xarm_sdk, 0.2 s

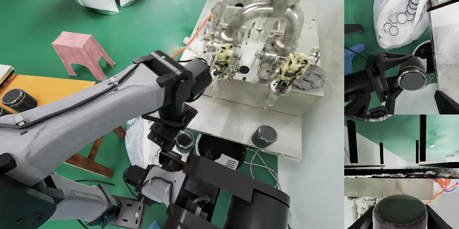R 231 30 31, 89 -29 -34, 32 95 2, 62. L 230 56 139, -1 1 -100, 89 -45 -1, 91. Camera 51 -1 582, 47 15 -87, 16 -98 -8
right.set_servo_cartesian([230.9, 30.1, 30.6, 177.4, 69.8, 159.2])
right.set_gripper_position(573)
left.set_servo_cartesian([229.5, 56.3, 138.7, -179.3, -0.2, 63.2])
left.set_gripper_position(836)

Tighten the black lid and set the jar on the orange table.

right.set_servo_cartesian([225.8, 34.4, 28.0, 181.7, 70.6, 163.3])
right.set_gripper_position(424)
left.set_servo_cartesian([228.9, 42.0, 128.2, -179.4, -0.3, 66.3])
left.set_gripper_position(849)
